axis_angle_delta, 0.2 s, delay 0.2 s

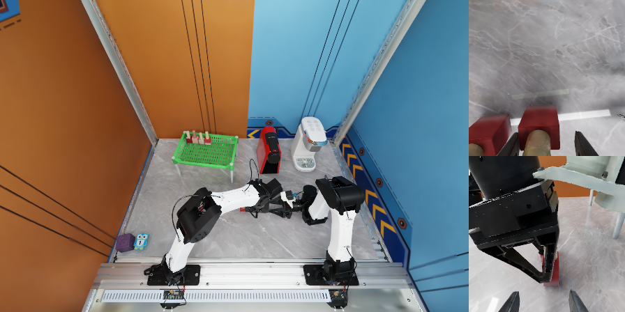R 270 -97 51, 1 100 -6, 100 -1 -2, 42. L 269 -30 41, 27 -3 -96, -12 -99 -1, 46. Camera -124 66 892, 64 0 -77, 0 -100 -1

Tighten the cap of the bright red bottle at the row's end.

right position: 0.0 0.0 0.0; rotation: 0.18 -0.98 0.08 0.1; gripper: 4.2
left position: 0.4 0.4 -1.2; rotation: 0.66 0.39 0.65 1.5; gripper: 4.6
